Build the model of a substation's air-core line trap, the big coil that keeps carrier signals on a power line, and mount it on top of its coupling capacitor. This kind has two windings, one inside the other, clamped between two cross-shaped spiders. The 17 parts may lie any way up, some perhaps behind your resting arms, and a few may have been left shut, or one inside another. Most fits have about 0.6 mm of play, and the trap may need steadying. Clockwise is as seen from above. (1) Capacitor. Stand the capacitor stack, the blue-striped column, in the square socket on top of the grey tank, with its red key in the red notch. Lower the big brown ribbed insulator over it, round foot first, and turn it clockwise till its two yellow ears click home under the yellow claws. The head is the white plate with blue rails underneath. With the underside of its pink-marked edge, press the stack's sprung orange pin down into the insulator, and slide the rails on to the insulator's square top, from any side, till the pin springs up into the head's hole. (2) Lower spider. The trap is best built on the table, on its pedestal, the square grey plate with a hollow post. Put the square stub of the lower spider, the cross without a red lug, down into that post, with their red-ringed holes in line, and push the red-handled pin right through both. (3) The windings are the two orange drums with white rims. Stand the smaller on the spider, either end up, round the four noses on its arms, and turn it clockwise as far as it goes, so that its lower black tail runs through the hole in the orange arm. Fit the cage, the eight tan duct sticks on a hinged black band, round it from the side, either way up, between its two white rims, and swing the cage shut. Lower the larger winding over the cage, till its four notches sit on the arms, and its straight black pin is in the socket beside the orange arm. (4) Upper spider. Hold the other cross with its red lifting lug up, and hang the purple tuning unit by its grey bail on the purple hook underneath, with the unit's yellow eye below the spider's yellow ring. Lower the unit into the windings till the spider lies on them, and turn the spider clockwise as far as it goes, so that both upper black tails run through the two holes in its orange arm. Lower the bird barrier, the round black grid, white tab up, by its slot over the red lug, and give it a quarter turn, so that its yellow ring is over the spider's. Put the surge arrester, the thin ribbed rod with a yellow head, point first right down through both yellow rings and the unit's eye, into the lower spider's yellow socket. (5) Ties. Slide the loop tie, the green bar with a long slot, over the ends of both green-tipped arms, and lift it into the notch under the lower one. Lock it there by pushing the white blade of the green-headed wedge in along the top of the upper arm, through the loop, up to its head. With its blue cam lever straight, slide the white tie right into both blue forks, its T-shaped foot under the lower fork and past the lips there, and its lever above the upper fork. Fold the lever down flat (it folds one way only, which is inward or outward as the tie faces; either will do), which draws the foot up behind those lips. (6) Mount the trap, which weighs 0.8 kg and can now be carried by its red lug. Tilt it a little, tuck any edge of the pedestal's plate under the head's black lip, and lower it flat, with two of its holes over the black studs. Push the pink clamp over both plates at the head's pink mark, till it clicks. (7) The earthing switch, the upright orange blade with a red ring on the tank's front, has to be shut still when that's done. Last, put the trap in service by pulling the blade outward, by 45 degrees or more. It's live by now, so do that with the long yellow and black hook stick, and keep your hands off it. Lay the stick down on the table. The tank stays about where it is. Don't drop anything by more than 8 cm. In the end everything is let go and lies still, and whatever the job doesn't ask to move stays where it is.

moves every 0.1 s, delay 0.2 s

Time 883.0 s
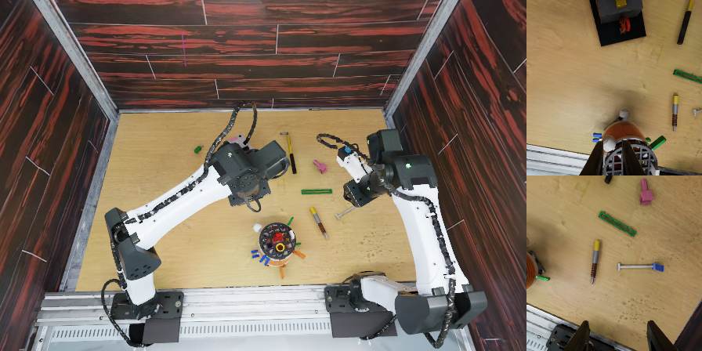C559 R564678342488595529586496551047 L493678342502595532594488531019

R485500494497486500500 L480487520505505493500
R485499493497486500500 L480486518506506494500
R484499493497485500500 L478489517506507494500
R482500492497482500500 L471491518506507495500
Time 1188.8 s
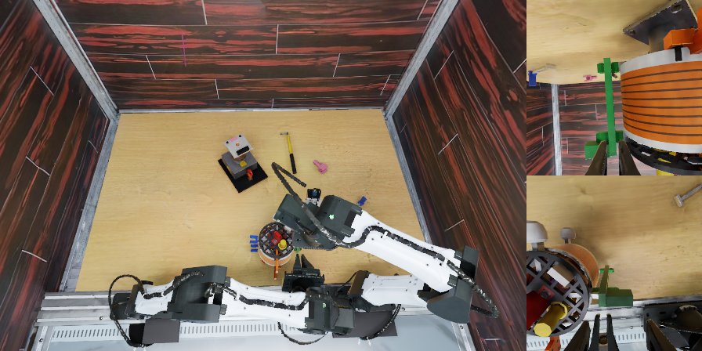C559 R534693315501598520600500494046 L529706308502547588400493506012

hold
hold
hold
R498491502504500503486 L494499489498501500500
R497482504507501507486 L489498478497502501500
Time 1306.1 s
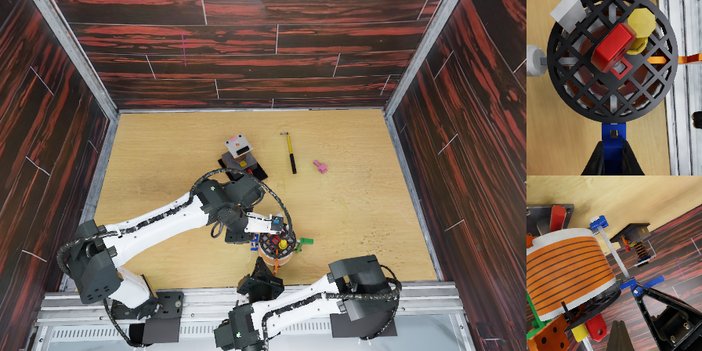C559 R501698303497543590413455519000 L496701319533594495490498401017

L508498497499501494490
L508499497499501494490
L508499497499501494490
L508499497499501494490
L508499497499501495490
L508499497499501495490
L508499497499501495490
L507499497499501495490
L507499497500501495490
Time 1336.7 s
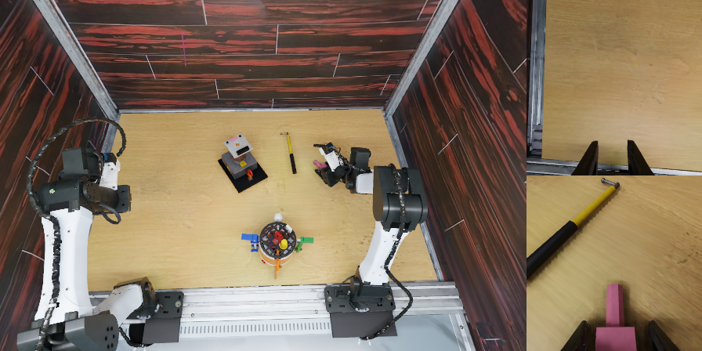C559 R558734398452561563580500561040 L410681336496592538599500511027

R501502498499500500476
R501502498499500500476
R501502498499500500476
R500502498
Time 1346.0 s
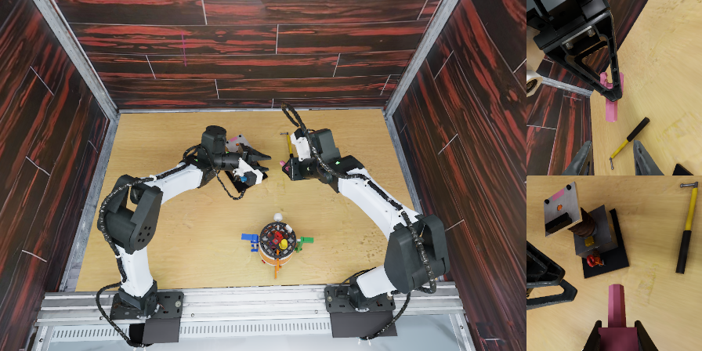C559 R522696372450574544586539532026 L508694375595529512481584448038

L500497502
L500497502
L500498502
L500498502
L500498502
L500497502
L500497502
L500497502
L500497502
L500497502
L503498502
L506499503
L506501502
L508502501501499500500
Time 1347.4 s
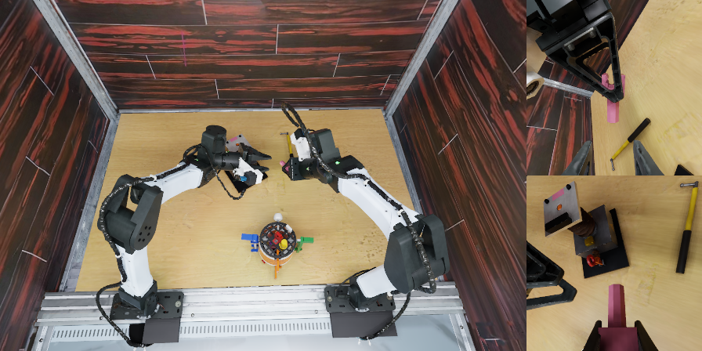C559 R522696372450574544586539532026 L509693376595528512481584449038

L509502501
L509501502
L508502504
L508502506500497500500
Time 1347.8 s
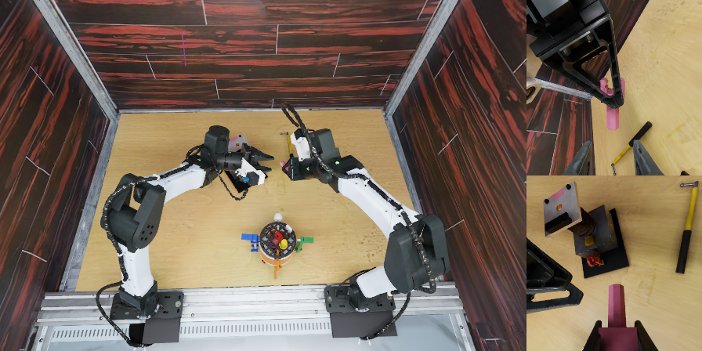C559 R522696372450574544586539532026 L511694375595528510481584450038

L507501506500496500500
L508502506500496500500
L508502505499496501500
L507501506499496501500
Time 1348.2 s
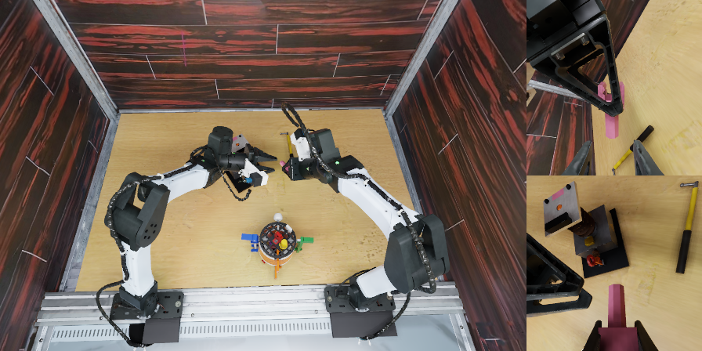C559 R522696372450574544586539532026 L513695375596527510481585451038

L507501506499496501500
L508502506499496501500
L507503505499496501500
L507503505499497501500
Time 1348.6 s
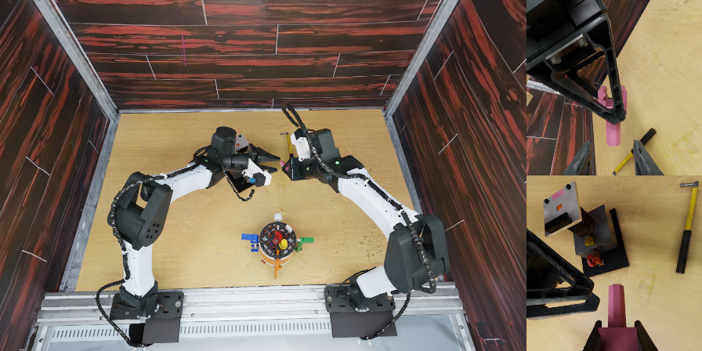C559 R522696372450574544586539532026 L516695376596527510481585451038

L508502506499496500500
L506501506499496500500
L507502506499496500500
L507501506499496500500
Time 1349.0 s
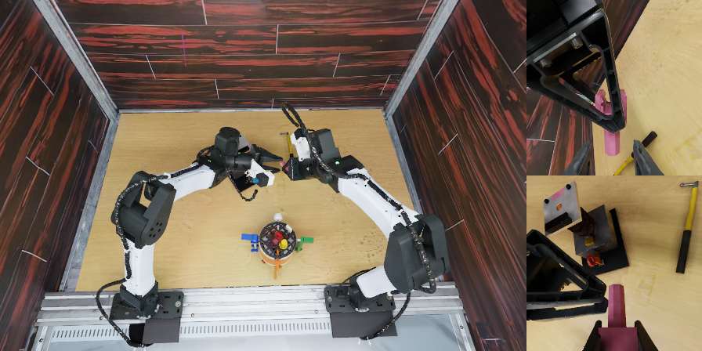C559 R522696372450574544586539532026 L518696376596528510481585451038

L508501506499496500500
L507501506499496501500
L505500505499497501500
L503500505499497501500
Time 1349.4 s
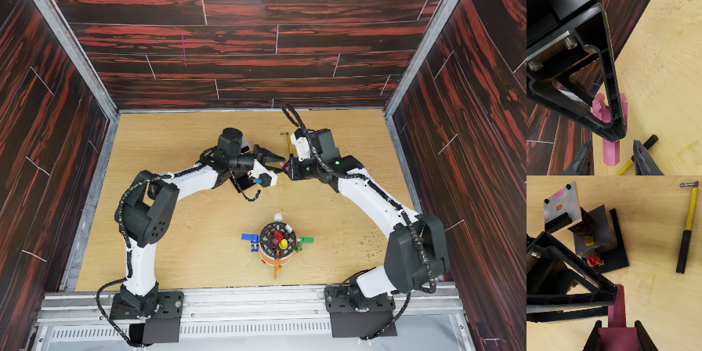C559 R522696372450574544586539532026 L520696376596527510481585451038

L501501505499496501500
L500503504498496501500
L500503504498496501500
L500503503498497501500
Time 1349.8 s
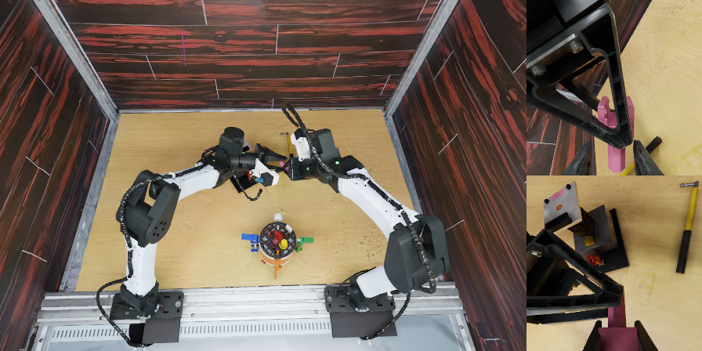C559 R522696372450574544586539532026 L521696377596527510481585452038

L500503503498497501500
L500503503498497501500
L500503503498497501500
L500503503498497501500
L500503503498497501500
L500503503499497501500
L500502502
L500502501
hold
L500501500500499500462
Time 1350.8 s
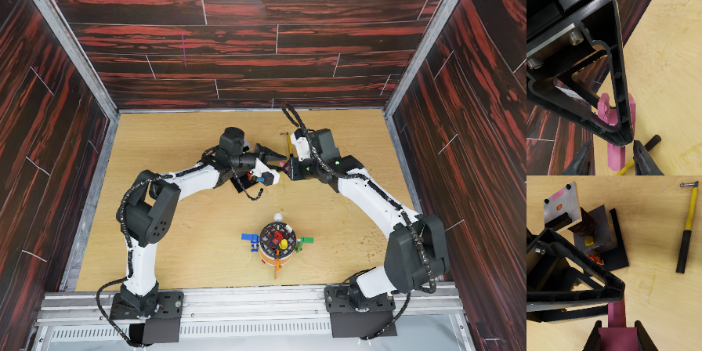C559 R522696372450574544586539532026 L521696377595528512482585450038

L500501500500499500462
L500501500500499500484
L500500500500500500488
L500500500500500500488
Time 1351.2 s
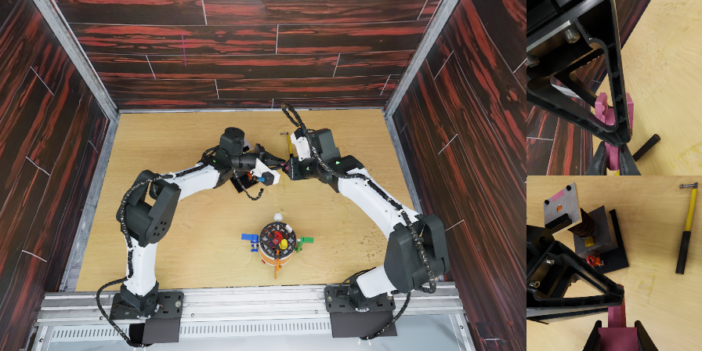C559 R522696372450574545586539532026 L521696377595528513482585450013

L500500500500500500488
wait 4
R502502501501501499490
R504502504501502498490
R504502504501502498514
R504502503501502498511
R504502503501502498510
R504502503501502498500
R504502503501502498500
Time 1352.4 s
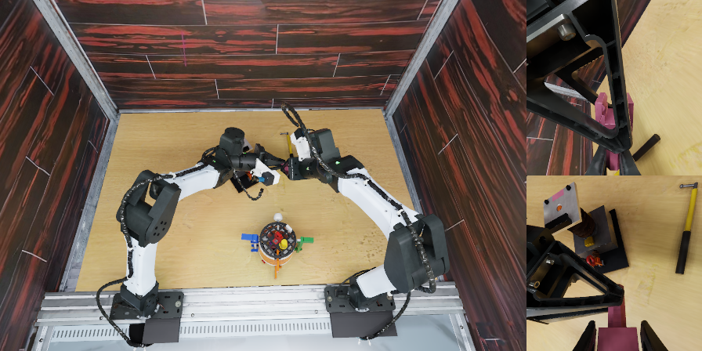C559 R522696372450574544586539532037 L521697377595528513482585450013

R504502503501502498500
R506498501
R509494499
R511488494
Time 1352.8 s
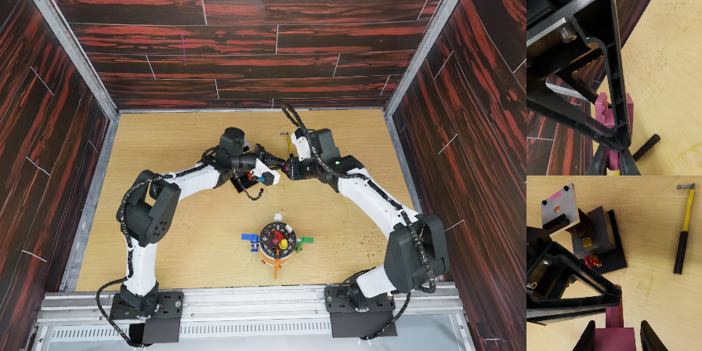C559 R523696373451574545587538532037 L521697377595528513482585450013

R513482490
R517473485
R520466483
R515472486
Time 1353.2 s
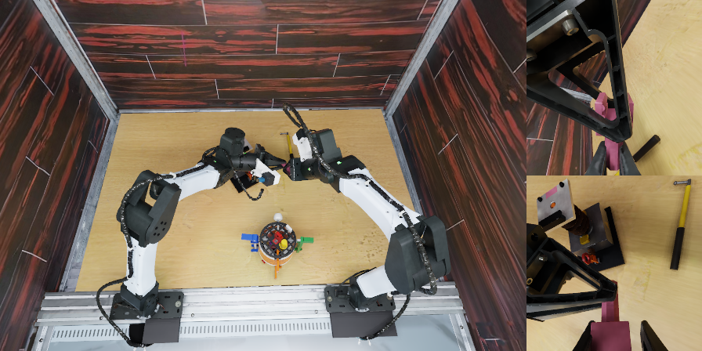C559 R524695371452576544587538531037 L521697377595528512482585450013

R509483490
R504493493
R502497494
R502495496
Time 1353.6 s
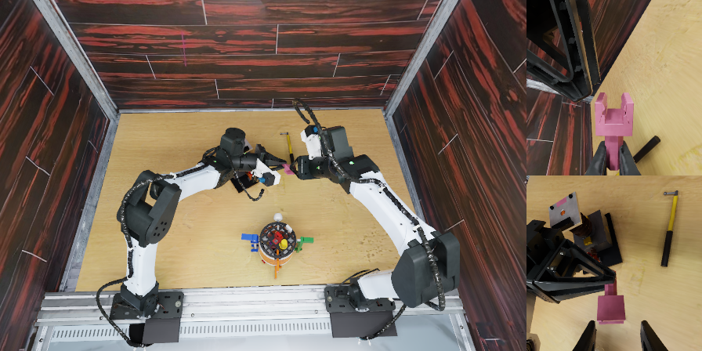C559 R529688369452574547588537530037 L521696377595528512482585450013

R501494497
R501494497
R501494497
R501494497
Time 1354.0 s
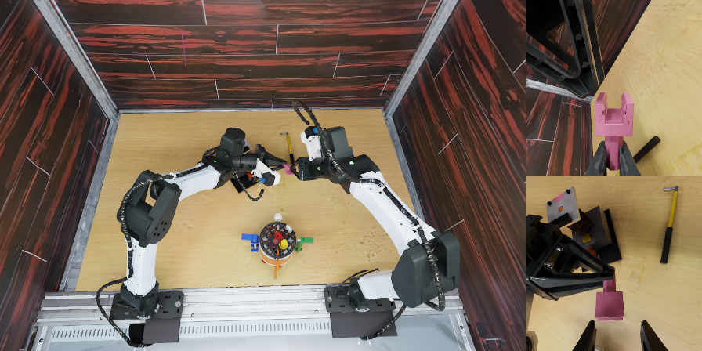C559 R529689368453575546588537530037 L521696377595528512482585450013

R501494497
R501494497
R501494497
R501494497
R501494498
R500494498
R499495499
R499496499
R499496499
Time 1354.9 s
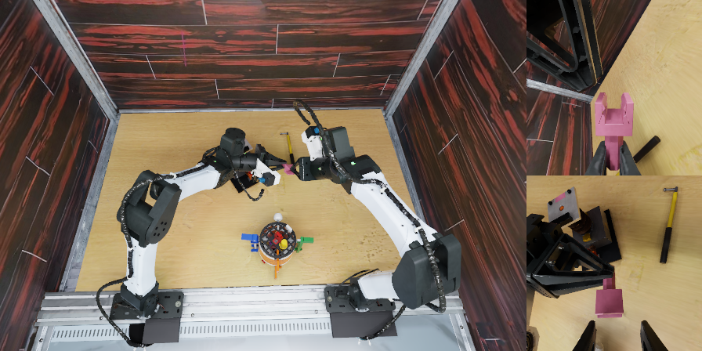C559 R529688368452575546588537531037 L521696377595528512482585450013

R499496500
R499496500
R499496500
R499496500
R499496500
R499496500
R499496500
R499497500
R500498500
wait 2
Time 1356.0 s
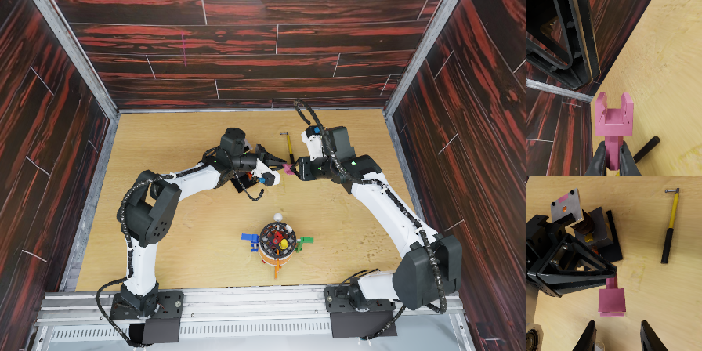C559 R529687368452575546587537532037 L521696377595528512482585450013

hold
L495495502499499500490
L490490503498498500490
L487486504496498499490
L486481504496498499490
L485476502495498498490
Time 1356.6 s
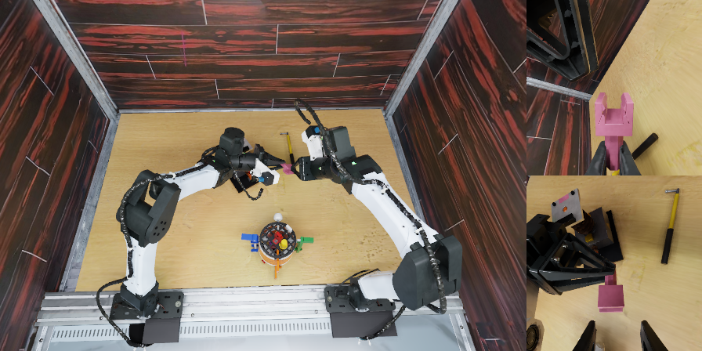C559 R529687368451575546587537532037 L520697378595529513481583448013

L485471501494498497490
L483466501493498495490
L482466501491498494490
L478467502488497494490
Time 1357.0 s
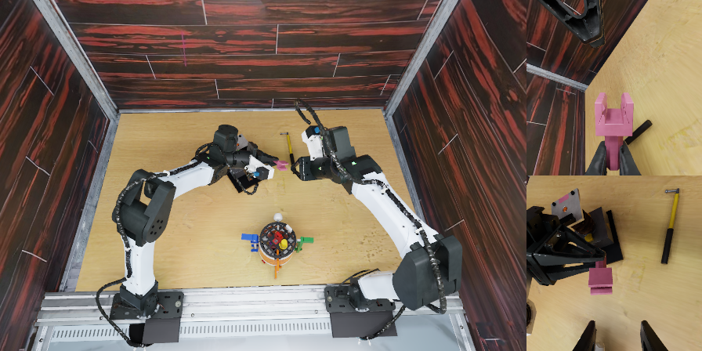C559 R529687368451575546587537532037 L514697381594531516483579441013

L475469502486496494490
L470469504483494493490
L466469504480493492490
L464471504478493491490
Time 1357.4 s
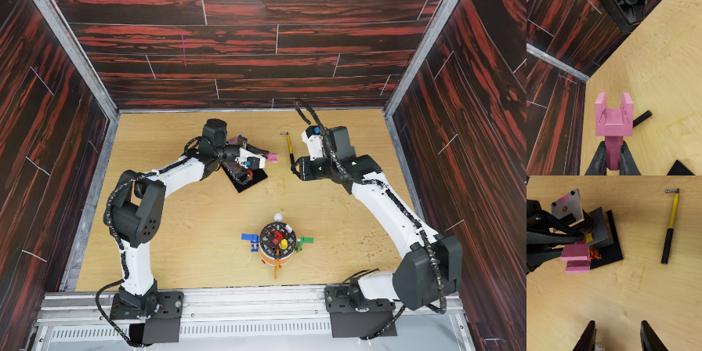C559 R529687368451575546587537532037 L507693385593531519491572431013

L463475502477493490490
L463479500476493489490
L463481499475494489490
L462483498475494488490
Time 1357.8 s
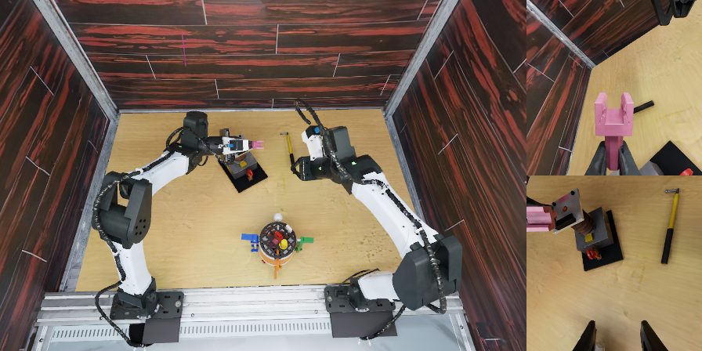C559 R529687368451575546587537532037 L494688390593528525505557418013

L461483499476494487490
L461485497477494486490
L461484497478494486490
L475483494486497489490
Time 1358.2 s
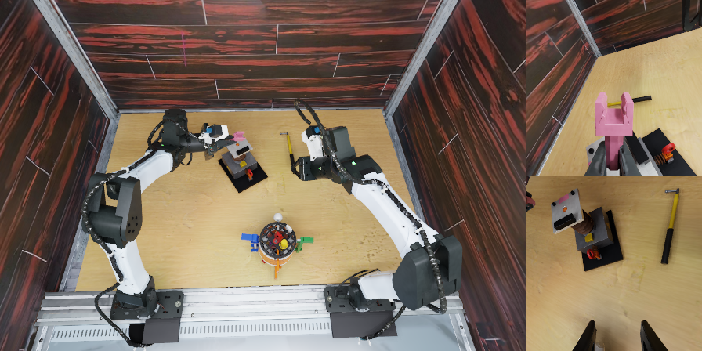C559 R529687368451575546587537532037 L480687394592525530521533408013

L475483494489498488490
L472484494489498487490
L474486494491499488490
L468488495493498488490
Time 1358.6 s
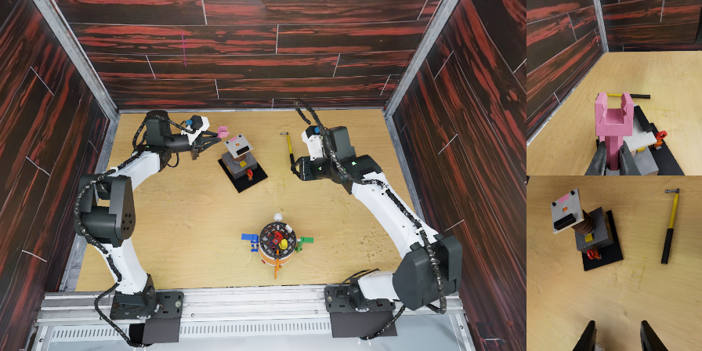C559 R529687368451575546587537532037 L468687396591522534532512406013

L468492494494499488490
L464498493493499487490
L475497493496501490490
L477505490499502491490
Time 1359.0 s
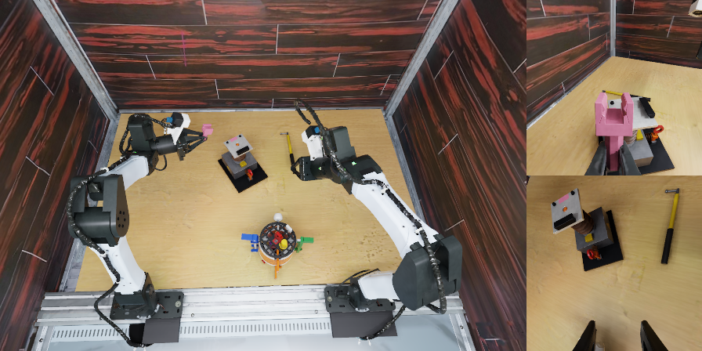C559 R529687368451575546587537532037 L456687397591515539540498408013

L478515487500503492490
L472523485500503492490
L476517488501502494490
L494519485507504496490
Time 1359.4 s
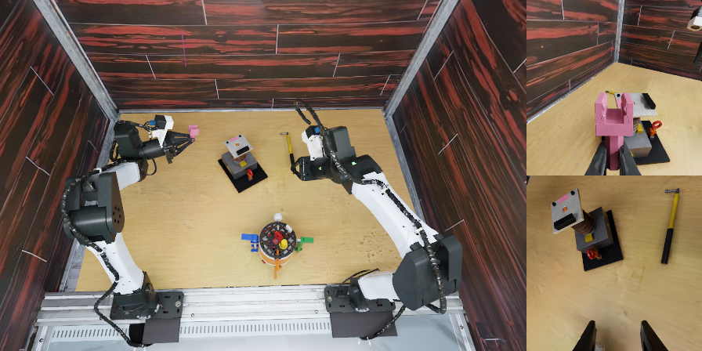C559 R529687368451575546587537532037 L446689396590508542543491410013

L513522482513506498490
L519525482513506499490
L530518488511505500490
L538503496511504501490
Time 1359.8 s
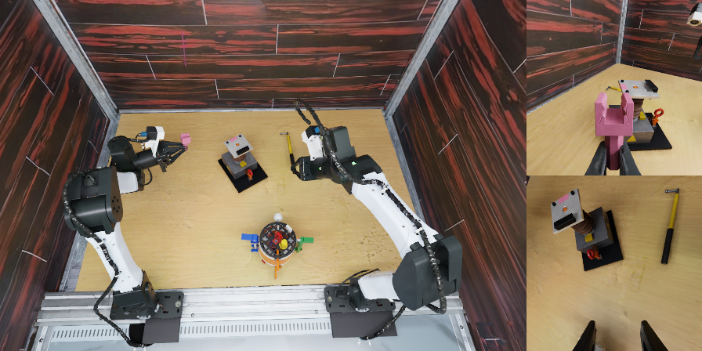C559 R529687368451575546587537532037 L442698393590503543543491410013

L537496500510502501490
L530499503507500501490
R498490495501500499500 L515501505504498501490
R497480491501499498500 L505501505503497501490
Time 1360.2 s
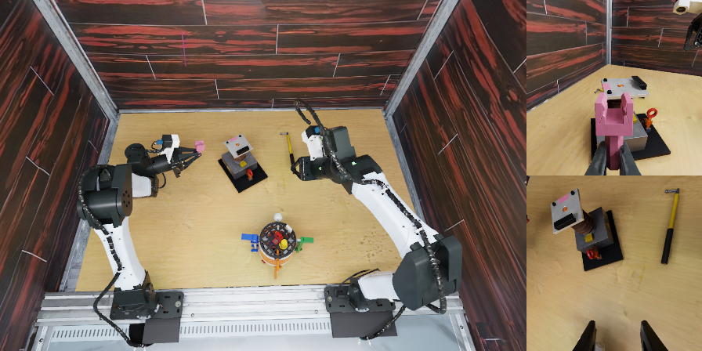C559 R529687368451575546587537532037 L453701391593501536536497407013

R491474480503498496500 L501500504503497501490
R486473471504497494500 L502500503503498501490
R485481466502497492500 L502500502
R488489464502498491500 L502500502
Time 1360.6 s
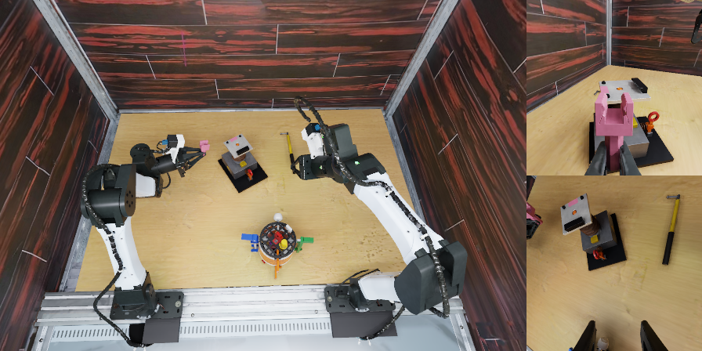C559 R527681364451574547587536535037 L455701392593500538538498407013

R491495464503500491500 L502500502
R492498462503500490500 L502500501
R495502461504500491500 L502500501
R498508461505501490500 L502500501
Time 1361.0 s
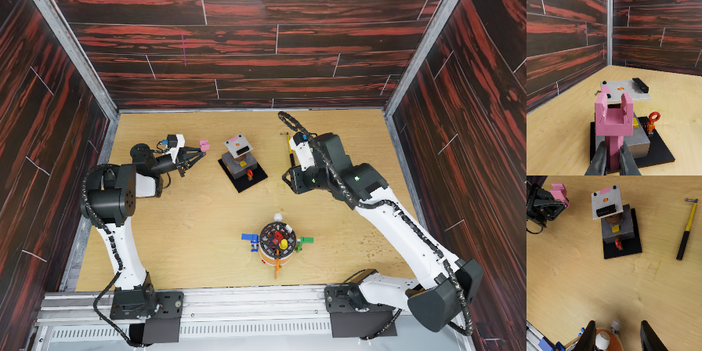C559 R520674352451574546585528545037 L455701392592500538538498408013

R501512462506502490500 L502500501
R503512463508501491500 L502500501
R506512465510502493500
R508513467511502494500
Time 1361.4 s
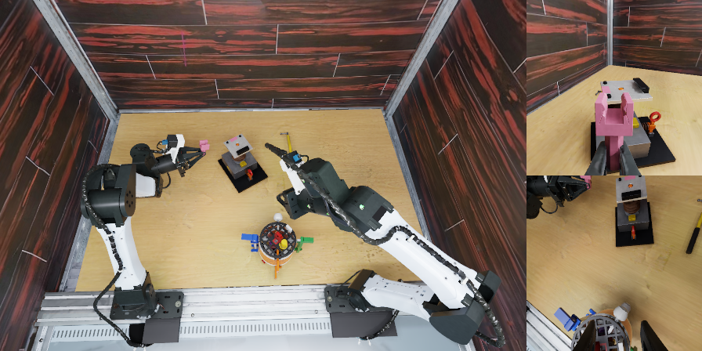C559 R517673336451573548582520554037 L455701392592500538538499408013

R510515468513502496500
R512517470515502498500
R513516477515503499500
R512514484516504502500
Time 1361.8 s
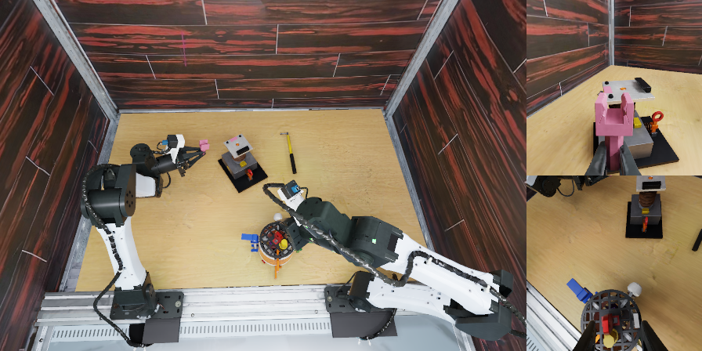C559 R517676321449569551577511563037 L455701393592500539539501408013

R510512490515505505500
R509513493514505505500
R506507499511506505500
R504504503510506507500
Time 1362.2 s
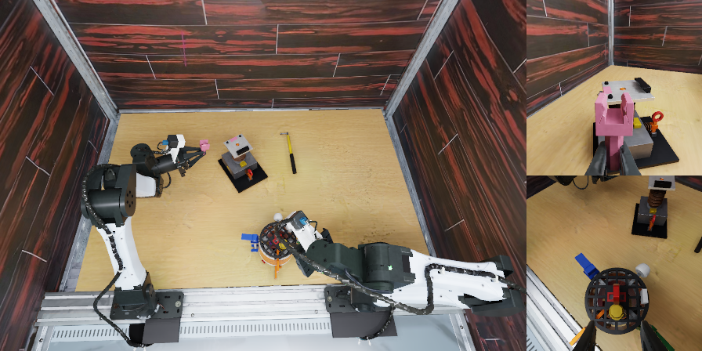C559 R521681310444562555572503569037 L455701392592500539539501408013

R503505504509506507500
R503507502508505506500
R501505502507504506500
R499504507505506505500
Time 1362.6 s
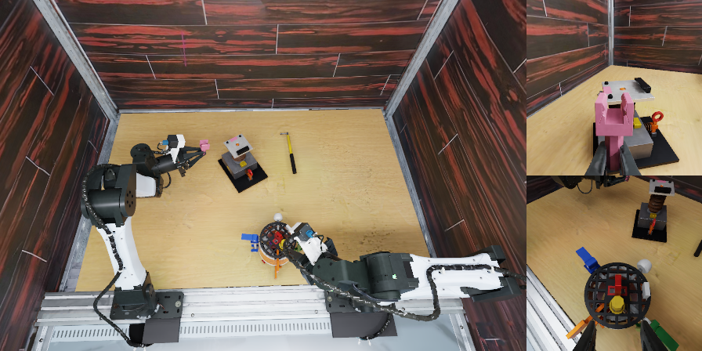C559 R523684308441555558571501571037 L455701392592500539539501408013

R497503511504506504500
R495503512503506503500
R494504512503505502500
R494504508502503501500
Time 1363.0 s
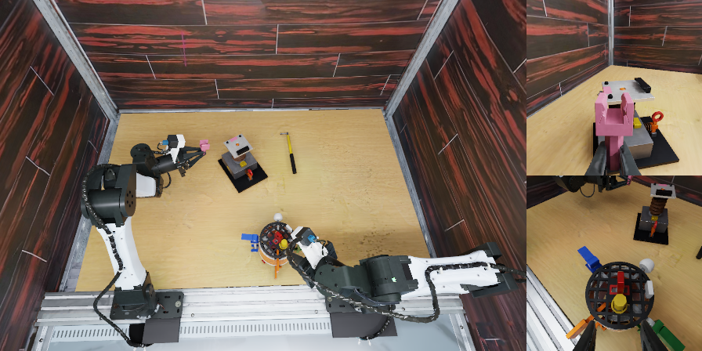C559 R522686308439552560571502571037 L455701392592500539539501408013

R495504504
R495504502
R496505502
R497505502
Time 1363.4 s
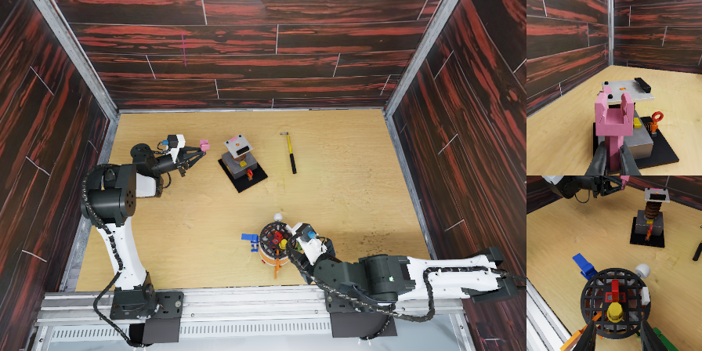C559 R522685310439550562572503569037 L455701392592500539539501408013

R497506502
R497506502
R497506503
R497506503
R497506502
R498506502
R498506502
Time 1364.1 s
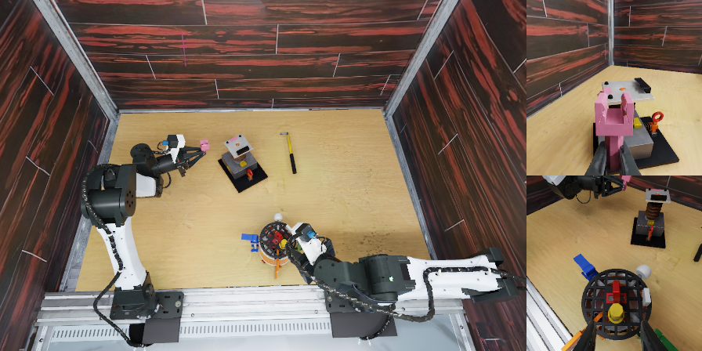C559 R521685310439550562572503569037 L455701392592500539539501408013

R498506502
R498506502
R498506502
R498505502
R498503502
R499500502
R500498502
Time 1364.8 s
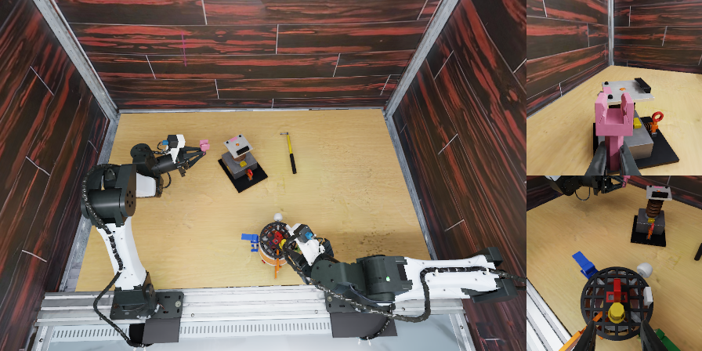C559 R521687310440551562572502569037 L455701392592500539539501408013

R501498502
R502499502
R502498503
R502499503
R502498502
R502499502
R496503509
R491507515
R490508514
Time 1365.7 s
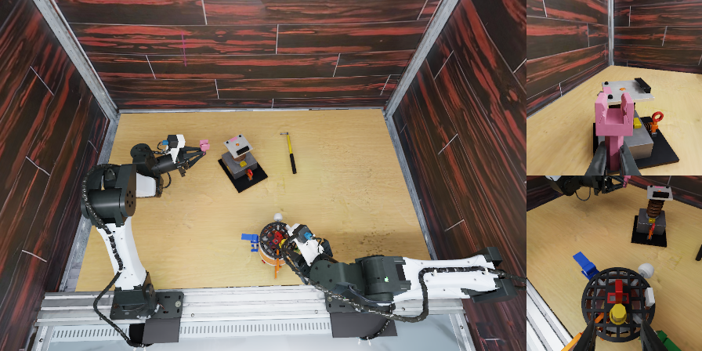C559 R520687310440551562572502569036 L455701392592500539539501408013

R486507509501498501500
R485503506501496502500
R485502507501497502500
R489500505500497502500
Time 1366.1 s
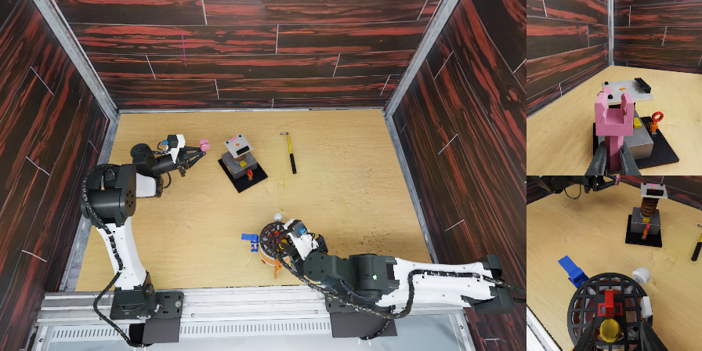C559 R519691315443551565575500566036 L455701392592500539539501408013

R489500503500497502500
R491500503500497503500
R491501504500497502500
R492502504
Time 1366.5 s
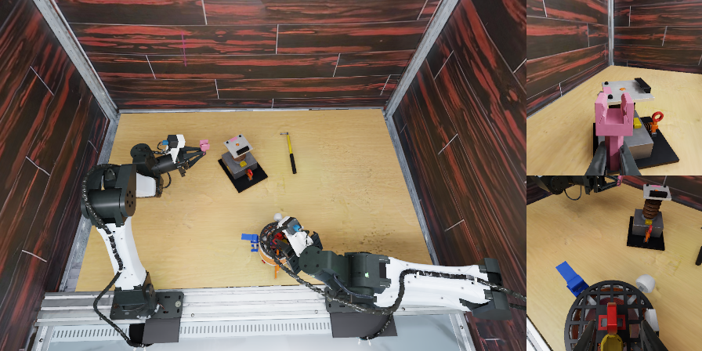C559 R516692317443550565574499567036 L455701392592500539539501408013

R491501503
R492501502
R494499501
R495498500
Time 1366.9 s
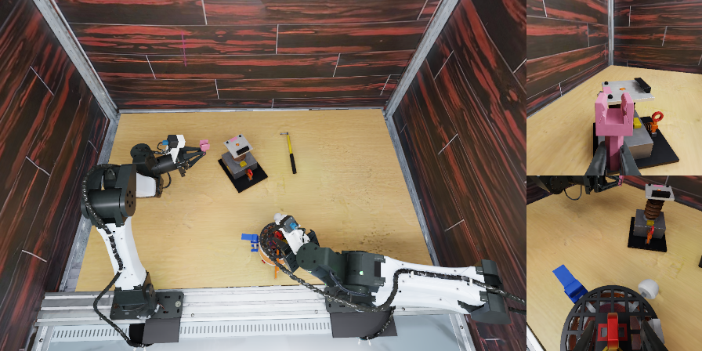C559 R514693319442550564574499567036 L455701392592500539539501408013

R496497499
R497498499
R498498499
R498498499
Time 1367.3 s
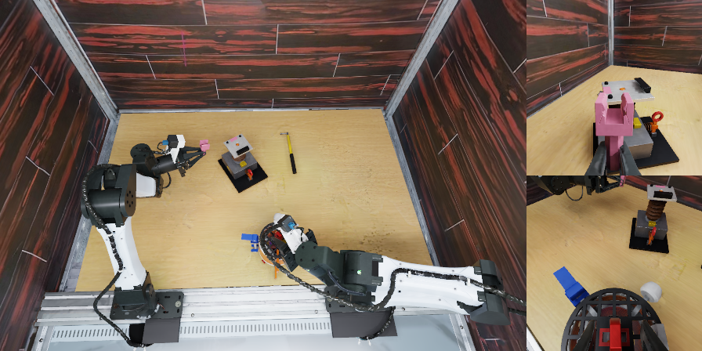C559 R513694319442550564574500568036 L455701392592500539539501408013

R498498499
R498498499
R498498499
R498498499
R499498499
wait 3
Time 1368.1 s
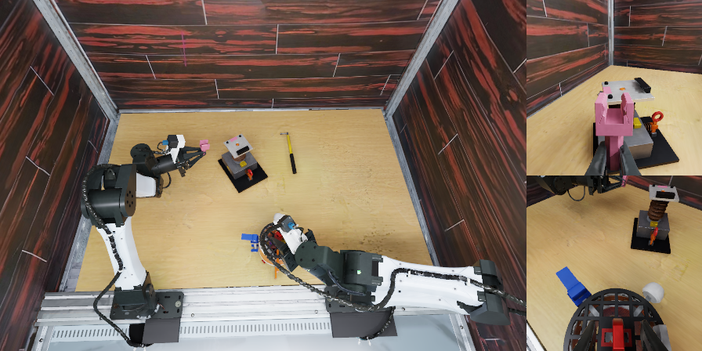C559 R513694319441550563573500568036 L455701392592500539539501408013

hold
hold
R500499500500500501464
R500499500500501501464
R500500500500501500485
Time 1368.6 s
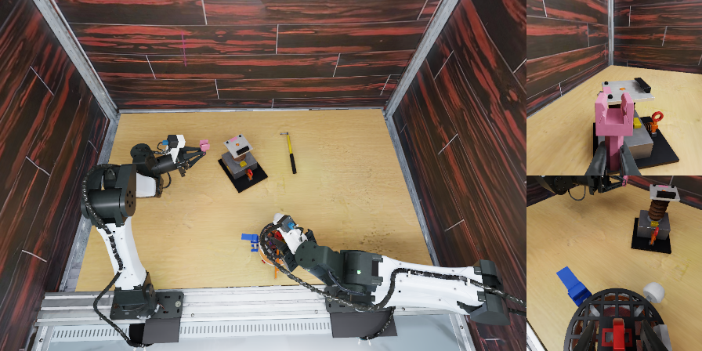C559 R513694319441550563573500569026 L455701392592500539539501408013

R500501500500501500493
R501500500500501500493
R501499501500501500493
hold
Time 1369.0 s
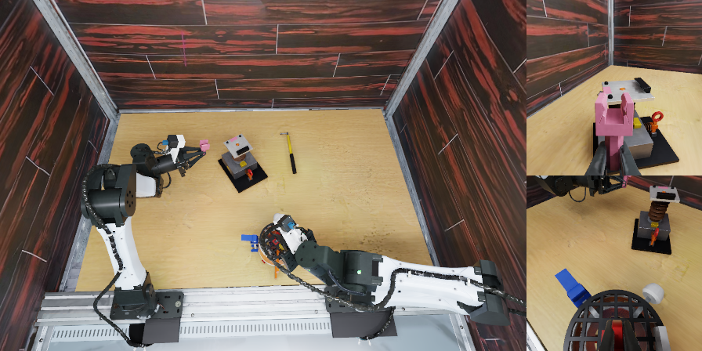C559 R513693319440550563573501569008 L455701392592500539539501408013

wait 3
R500496501
R500493501
R501487501
R500482501
R499476500501500501493
R498469500
R497464501502500504493
R497459503502500505493
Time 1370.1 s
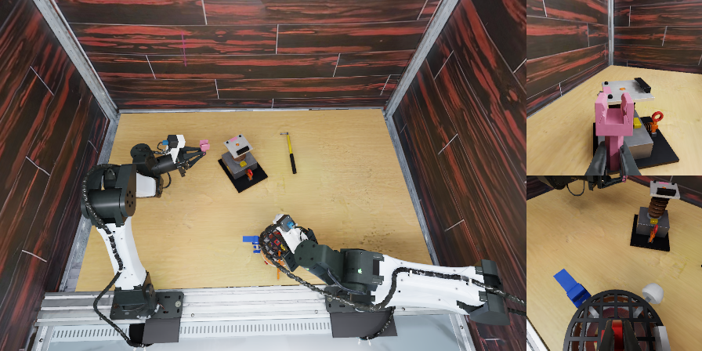C559 R514693318443553562572498569008 L455701392592500539539501408013

R494453504503501508493
R492447504504501510493
R490443506505502513493
R488440507506502514493
